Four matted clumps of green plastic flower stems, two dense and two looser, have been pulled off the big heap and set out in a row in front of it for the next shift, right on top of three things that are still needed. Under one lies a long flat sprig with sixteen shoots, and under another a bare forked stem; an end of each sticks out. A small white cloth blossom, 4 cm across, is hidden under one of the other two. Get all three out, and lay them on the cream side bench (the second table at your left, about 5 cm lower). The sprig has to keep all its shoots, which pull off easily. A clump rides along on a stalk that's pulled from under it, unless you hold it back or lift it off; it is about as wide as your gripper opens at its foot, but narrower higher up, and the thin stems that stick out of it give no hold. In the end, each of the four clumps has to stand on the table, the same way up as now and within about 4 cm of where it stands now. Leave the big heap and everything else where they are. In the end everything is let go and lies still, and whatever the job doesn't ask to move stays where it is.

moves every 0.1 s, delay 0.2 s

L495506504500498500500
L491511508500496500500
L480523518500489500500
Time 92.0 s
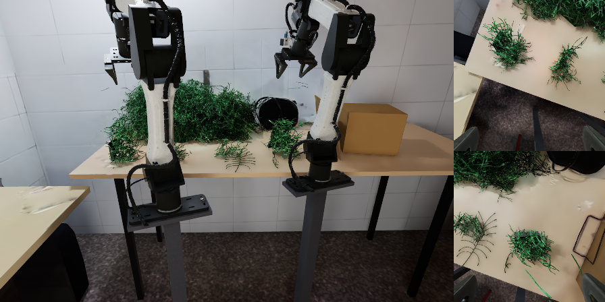C522 R559526494483588544594501534094 L430525453483588545594501533094

L470531527501483501500
L459541536502473502500
L452544542503466503500
L449544545505460504500
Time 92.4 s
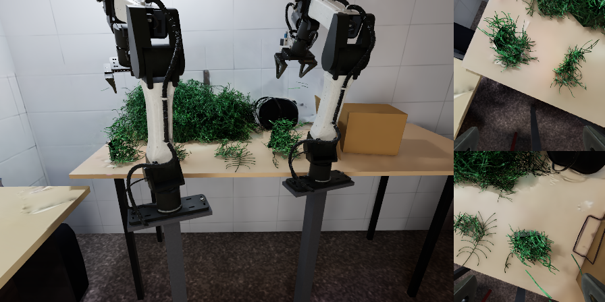C522 R559526494483588544594501534094 L425534457482590540591500542094

L447542546506456505500
L446542545506454506500
L446542543506454506500
L449536540506459507500
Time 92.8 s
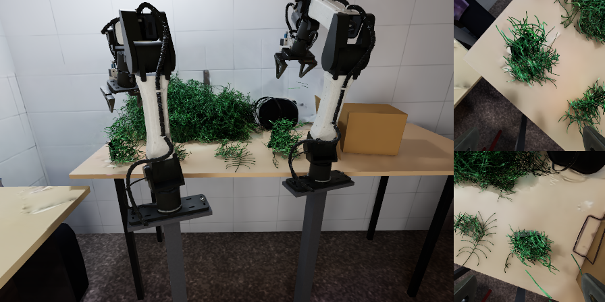C522 R559526494483588544594501534094 L413551469470591528571502571094

L452527539507465508500
L461514531507474508500
L470508524506481507500
L480500513504488506500
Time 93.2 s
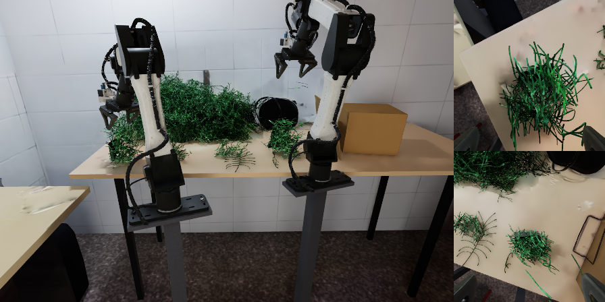C522 R559526494483588544594501534094 L400568480460591514541504591094

L486495508503492505500
L490493504502495505500
L491494503502496505500
L492495503501497504500
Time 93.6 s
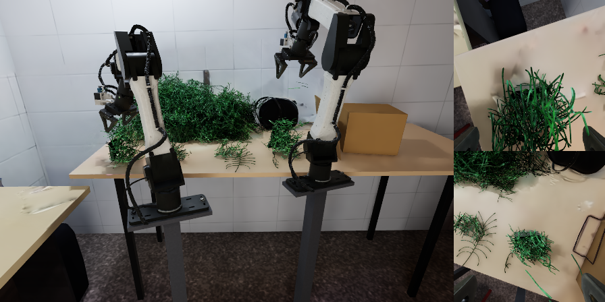C522 R559526494483588544594501534094 L396571484457589513531501595094

L492496502500497504500
L494496502500498503500
L496498501
hold
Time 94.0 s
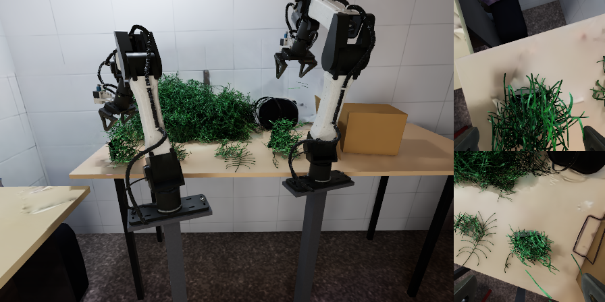C522 R559526494483588544594501534094 L394570485454588513529501596094

hold
hold
hold
hold
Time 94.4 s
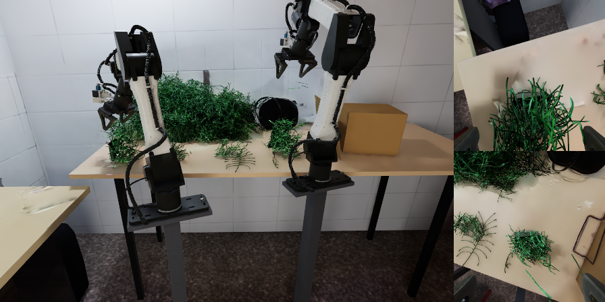C522 R559526494483588544594501534094 L393569485453588512528502596094

hold
L498506505
L496513508
L496521508
L497526505
L499527502
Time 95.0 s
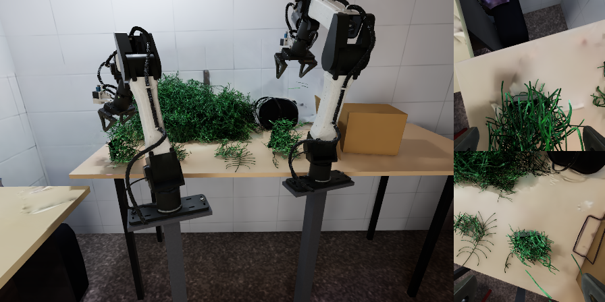C522 R559526494483588544594501534094 L392571486453587512528502596094

L501532498
L503535496
L503536496
L503532496
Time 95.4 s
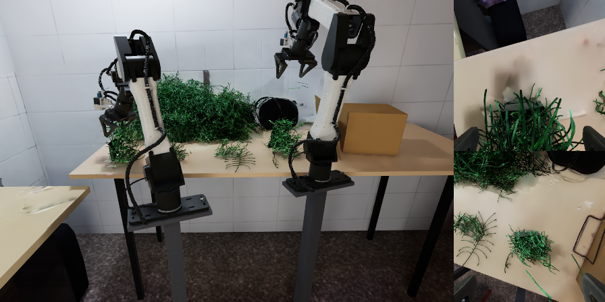C522 R559526494483588544594501534094 L392578488452587513528501596094

L503528496
L504523495
L504520494
L504516494
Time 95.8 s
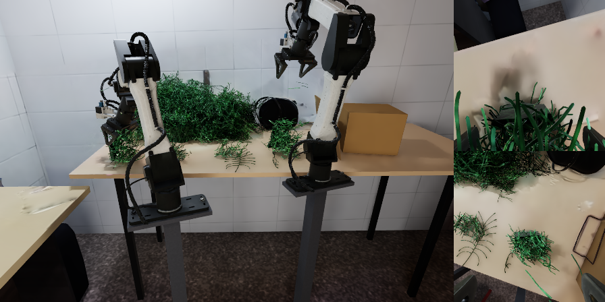C522 R559526494483588544594501534094 L392586488453587513528501596094

L504513494
L504511494
L505510493
L505510493498500498495
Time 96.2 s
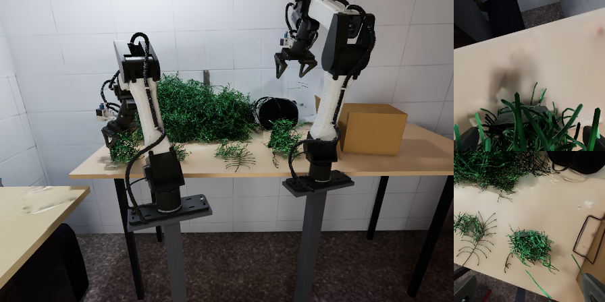C522 R559526494483588544594501534094 L392588488452587514528500596094

L505510493497500498495
L504508494498500498490
L503504497499500499490
L502503497499500499490
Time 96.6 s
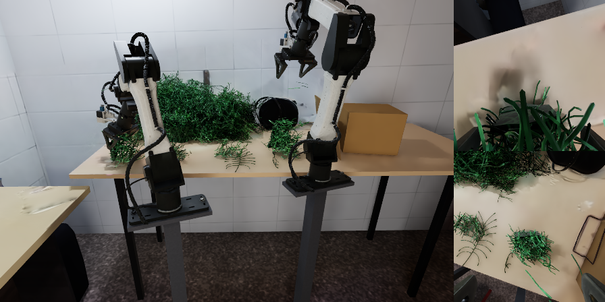C522 R559526494483588544594501534094 L392589487452587513528501596088

L502503497499500499490
L502493497499500499490
L502483497499500499490
L502474497499501499490
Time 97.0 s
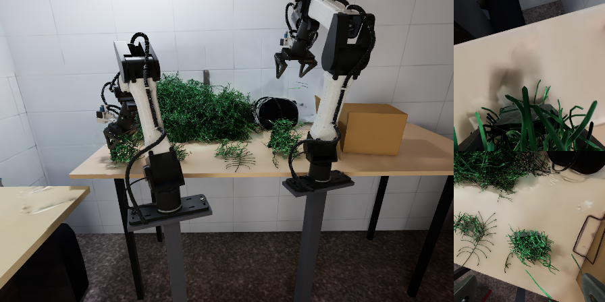C522 R559526494483588544594501534094 L392589487452587513527501596080

L502465498499500499490
L501466500500501500495
L499468503502501501495
L499474503503501501495
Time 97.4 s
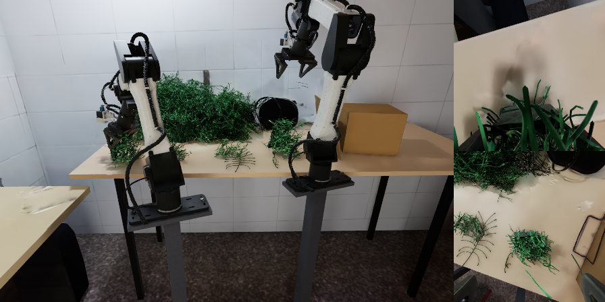C522 R559526494483588544594501534094 L393588485454588510527504596078

L499474503503501502505
L498474505504501502500
L498474505504501502500
L498475506505501502500
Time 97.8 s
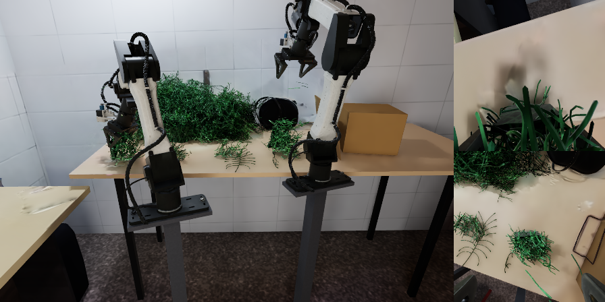C522 R559526494483588544594501534094 L393587485455589508527505596078

L498479504504500502500
L499487503
L500497501
L501503500
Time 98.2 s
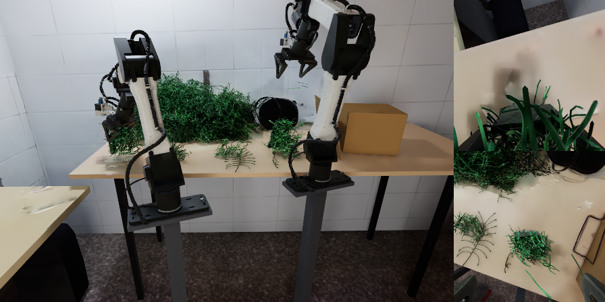C522 R559526494483588544594501534094 L393581486453588512527502596078

L501504499
L501504500
L501504500
L501504500
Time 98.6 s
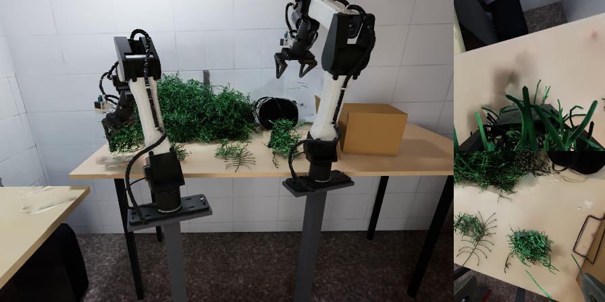C522 R559526494483588544594501534094 L393580486453587512527501596078

L501504500
L501504500
L501504500
L501504500
L501503500
L501503500
L501503500
L500503500
L500503500
L500503500
L507501507500502500500
L514499515500504500500
L526497529500510500500
L534496540500514500500
L538498547499518500500
L539504547498520499500
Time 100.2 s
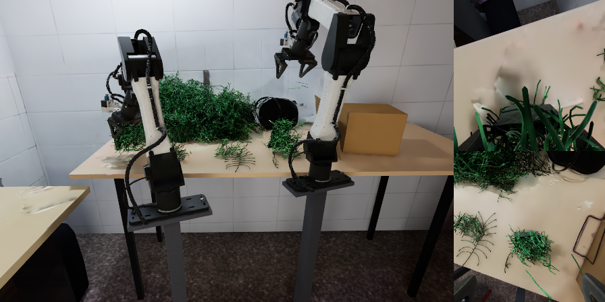C522 R559526494483588544594501534094 L399579491454587516533501594078

L535513540497518499500
L529519534497516499500
L518523523498512499500
L509523517500509500500
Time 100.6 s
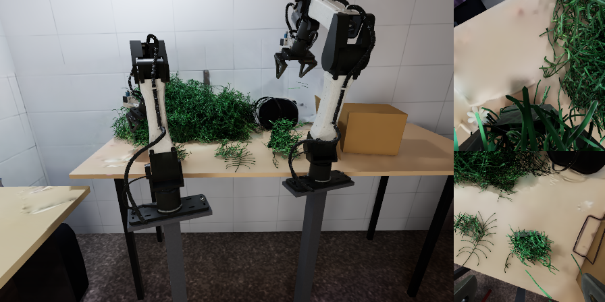C522 R559526494483588544594501534094 L412580506457587524551501586078

L501519513501505500500
L499519509501503501500
L499521506
L499521504
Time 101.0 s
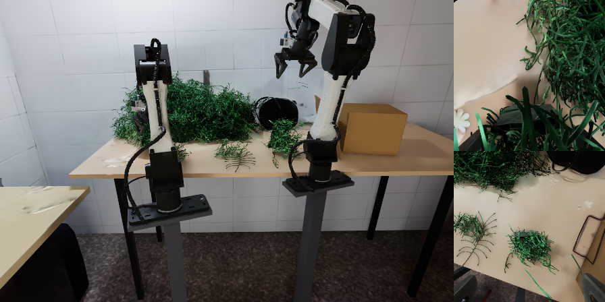C522 R559526494483588544594501534094 L416585510460588526557501582078

L499516504
L499512505
L499510504
L499510504
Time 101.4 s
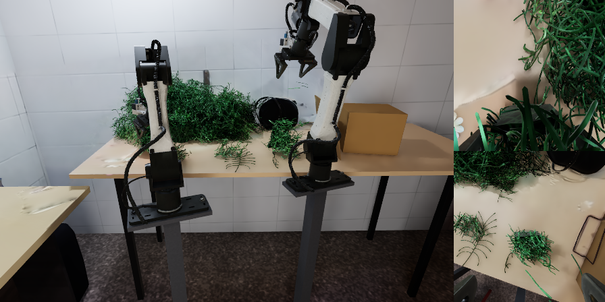C522 R559526494483588544594501534094 L416588510460588526558502582078

L499510504500502500517
L500510504500502500517
L500509502500501500511
L500507501
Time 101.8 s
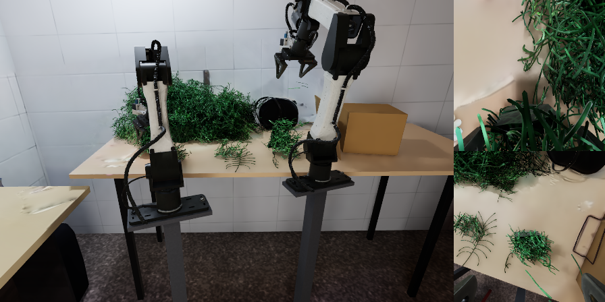C522 R559526494483588544594501534094 L416588511460587527558501581089

L500499500
L500491500
L500481499
L500472499
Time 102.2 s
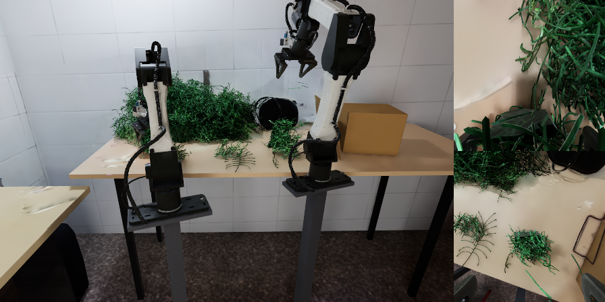C522 R559526494483588544594501534094 L416590511460587527559502581094

L499456495
L498442491
L490439470499510499495
L482436450499520498495
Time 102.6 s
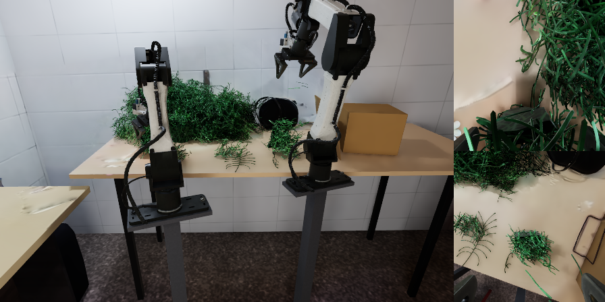C522 R559526494483588544594501534094 L416587511460588526559502581094

L475455432499532497490
L471480423498540497490
L481514440498543497490
L492535463500544497490
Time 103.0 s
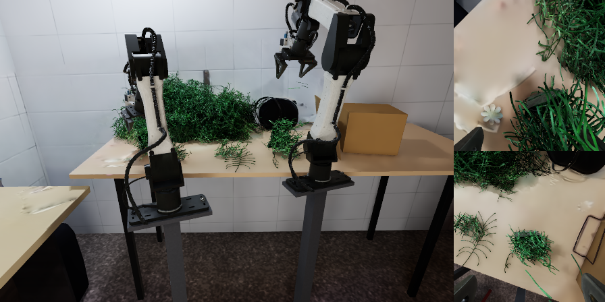C522 R559526494483588544594501534094 L410577496469590530573503569084

L499534489504536499490
L500525504507527501490
L496516512508516502492
L494515511506509501500
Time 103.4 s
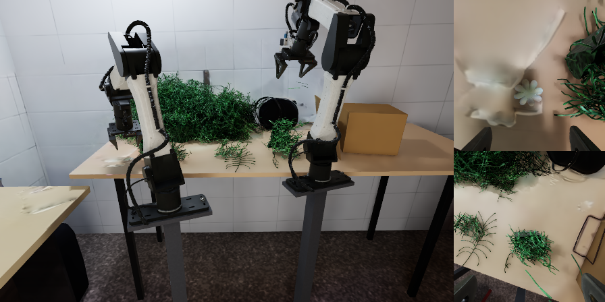C522 R559526494483588544594501534094 L406590479486594531592501540069

L494507507505504501500
L495500504504501500500
L496496502503500500500
L496495501
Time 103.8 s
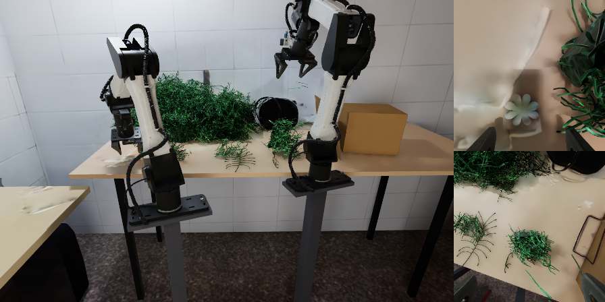C522 R559526494483588544594501534094 L406596482488593536596501529063

L497495500
L497495500
L497496500
L497496500
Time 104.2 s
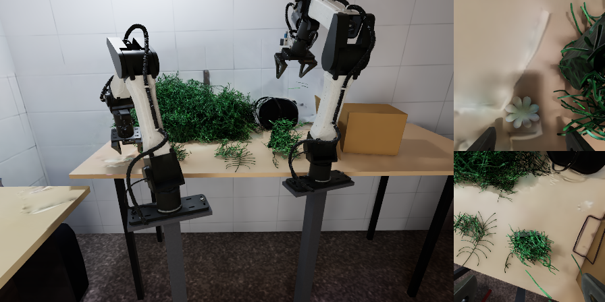C522 R559526494483588544594501534094 L406596482488592537596501529063

L499496501
L500496501
L500496501
L499496501
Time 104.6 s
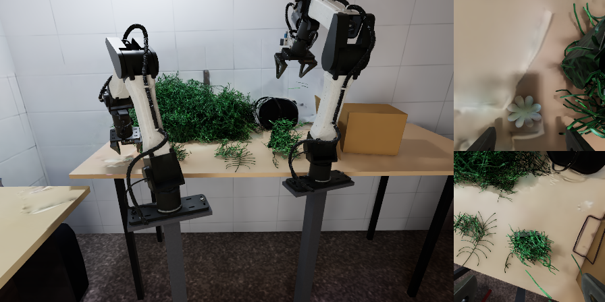C522 R559526494483588544594501534094 L405595482489592538596500529063

L499497501
L499497501
L499497501
L499497501
L499497501
L499497501
L499497501
L499497501
L500498500
L500498500
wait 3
L497505500
L495513501
L495520501501499500500
L495527502
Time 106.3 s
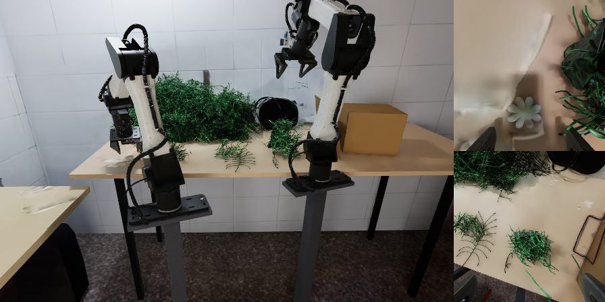C522 R559526494483588544594501534094 L405595482489592538596500529063

L498531500
L502536497
L504532494497500497500
L504527495497500498500
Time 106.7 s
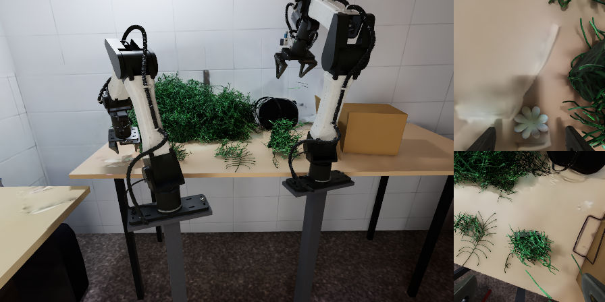C522 R559526494483588544594501534094 L403596484486590541595501530063

L504523495498500498495
L505523494497500498495
L505523493497500497495
L505523493497500497495
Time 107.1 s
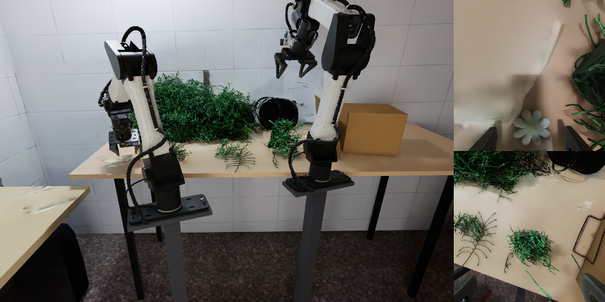C522 R559526494483588544594501534094 L403598484486590541595501530060

L505520494497500497495
L503512496498500498495
L501502499499500499495
L501502498499500499495
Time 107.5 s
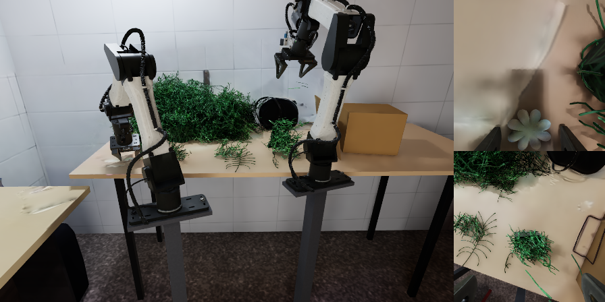C522 R559526494483588544594501534094 L404602483487591539595500530053

L501502498499500499495
L502502498499500499495
L502502498499500499495
L502502498499500499495
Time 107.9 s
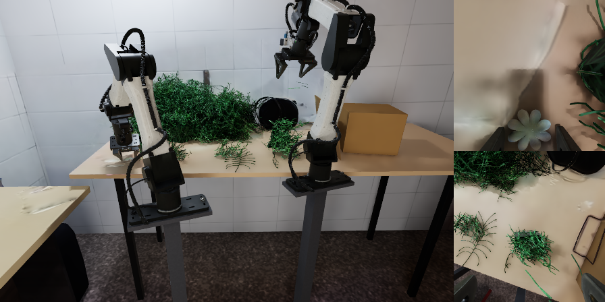C522 R559526494483588544594501534094 L404602483487591539595500530046

L501502498499500499495
L502502498499500499495
L502502498499500499495
L502502498499500499495
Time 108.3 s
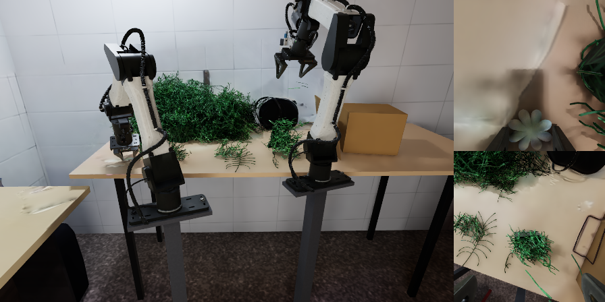C522 R559526494483588544594501534094 L404602483487591539595500530039

L502501499499500499495
L502502499499500499495
L502494499499500499508
L502487498
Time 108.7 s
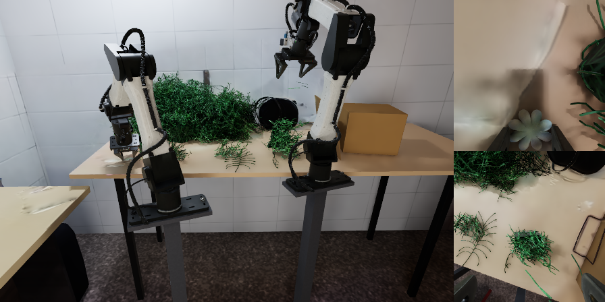C522 R559526494483588544594501534094 L404602483487591539595500530038

L501477499
L501467500
L499463501
L497460504503500503500
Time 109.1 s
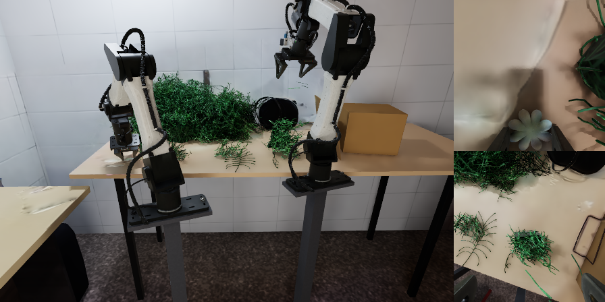C522 R559526494483588544594501534094 L404602482489592537595499530038

L495461507505500504500
L494464508506500505500
L493468509506500505500
L493470509506500505500
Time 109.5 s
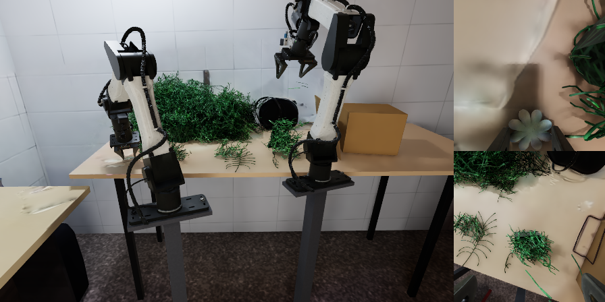C522 R559526494483588544594501534094 L406600480492594534595497530038

L493470510506500505500
L492470510507500505500
L493473510506500505500
L495482507504500503500
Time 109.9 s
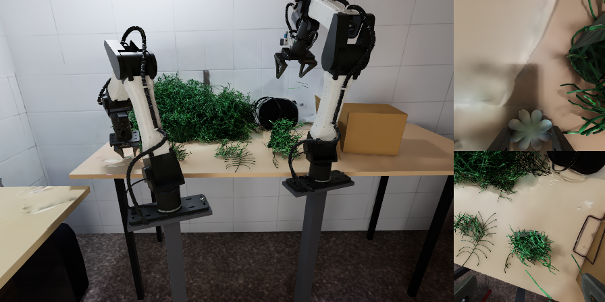C522 R559526494483588544594501534094 L406598480491594534595498530038

L498494503
L500502499
L501505498
L501504498
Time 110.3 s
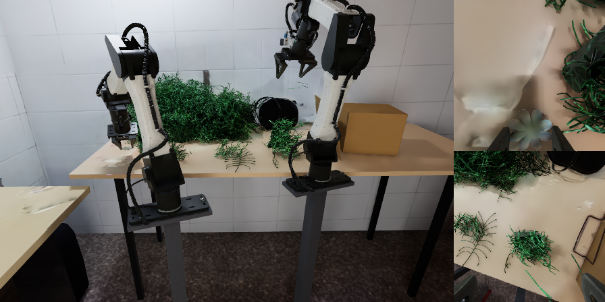C522 R559526494483588544594501534094 L404591483488591539595500530038

L501504499
L501504499
L500504499
L500503499
L500503499
L500503499
L501503499
L500503499
L500503499
L501503499
L500503499
L500503499
L501503499
L497504491
L493505482
L486508463500498500500
L481507450500496501500
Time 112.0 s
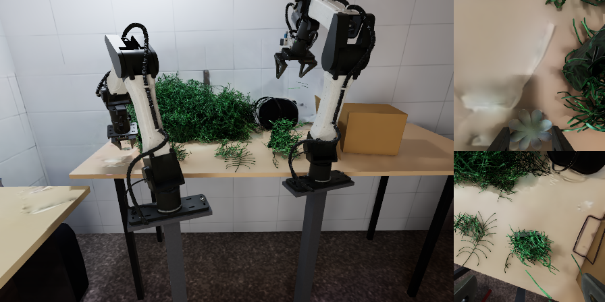C522 R559526494483588544594501534094 L403592482488591539595499531038

L475501440502490503500
L468491440505485506500
L465488440506479508500
L464491439506475508500
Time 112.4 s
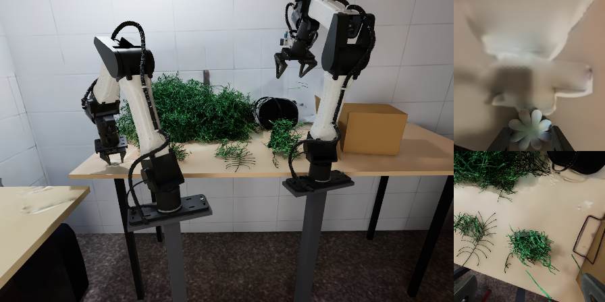C522 R559526494483588544594501534094 L398599462489594532591497541038

L464495438504471507500
L463497436503467507500
L461499434502464507500
L460500432501461508500
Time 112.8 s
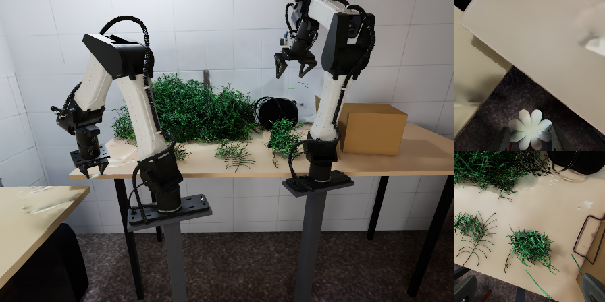C522 R559526494483588544594501534094 L388600440480594529576497565038

L459498430500460508500
L459498428499460508500
L460496427499461507500
L461496425498462505500
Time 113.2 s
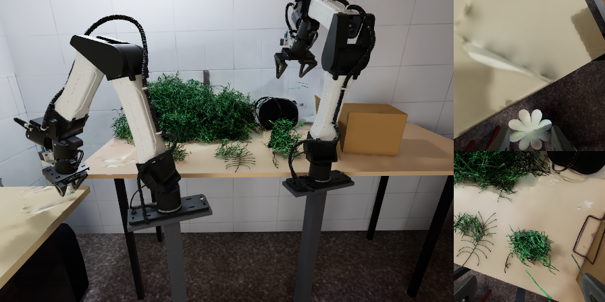C522 R559526494483588544594501534094 L377602417468593519545497589038

L459494425498465504500
L457491425497468505500
L463503431497474504500
L472517438497479501500
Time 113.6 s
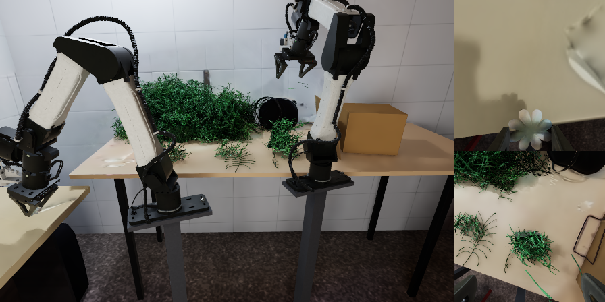C522 R559526494483588544594501534094 L366602393462592505508498600038

L482528458497487500500
L485529474497493502500
L485519487497497505500
L484512491497498506500
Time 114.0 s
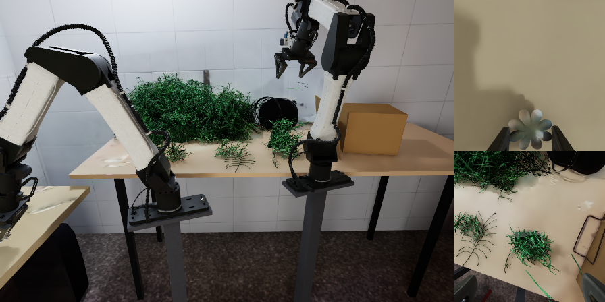C522 R559526494483588544594501534094 L360610376464593498488498599038

L486505493497499506500
L489501494497499505500
L491498494497499504520
L492498495497499504520
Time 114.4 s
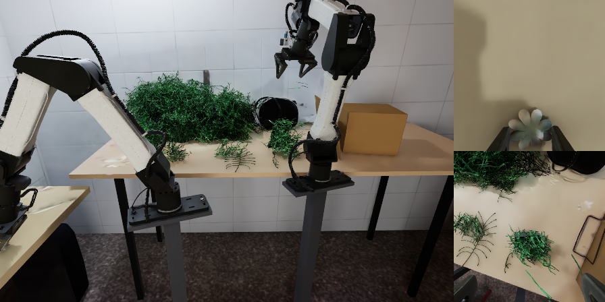C522 R559526494483588544594501534094 L358615375463593497487498599038

L493499495497499503511
L494499495497499503500
L495500496497499502500
L497500496
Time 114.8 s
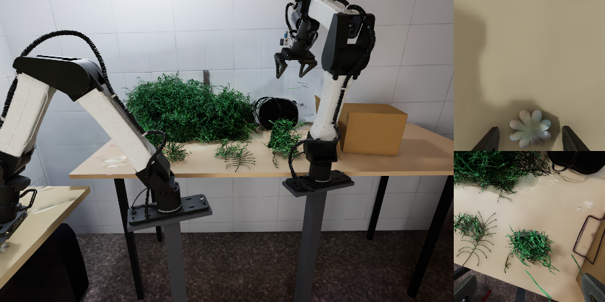C522 R559526494483588544594501534094 L357614374461592497487498599057

L499501497
hold
hold
hold
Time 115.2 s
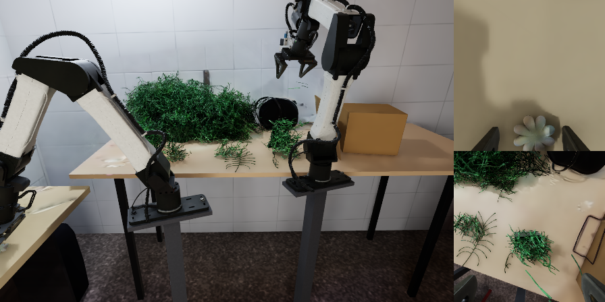C522 R559526494483588544594501534094 L356614373460591494486500599057

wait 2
L502491503
L502481505
L509466519
L515450533501501500500
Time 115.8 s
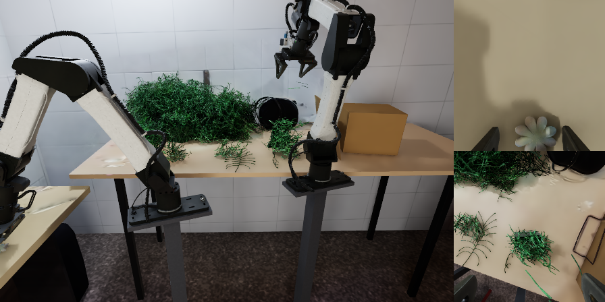C522 R559526494483588544594501534094 L356614373460591494486500599057

L522442554501504502500
L531446568501506502500
L541463573501507499507
L546474572501507497507
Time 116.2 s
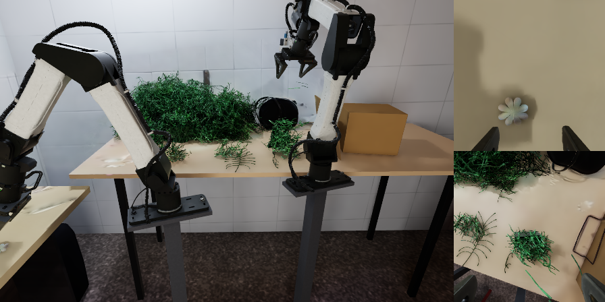C522 R559526494483588544594501534094 L358602383457590495490501599057

L546478569501506497508
L545476568500506499505
L543474567500507500507
L543473566500507500505
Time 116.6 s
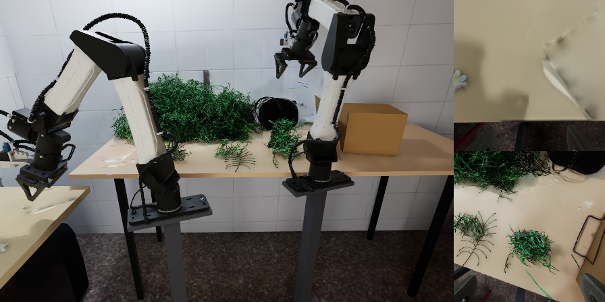C522 R559526494483588544594501534094 L369594409457590501503500600067

L542473563500507500507
L540469562500507501505
L535462564501507503507
L532458565502507504505
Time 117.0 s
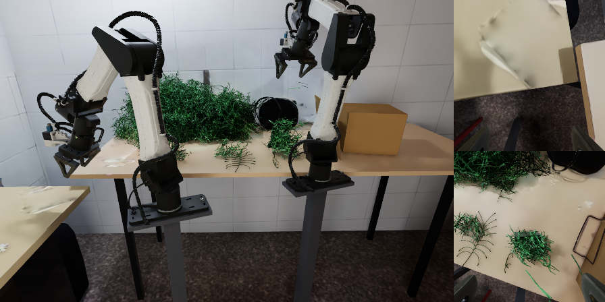C522 R559526494483588544594501534094 L382589433458591507518501598075

L533460564501507503506
L535466563500507502500
L536476561498507500506
L537483560496507499505
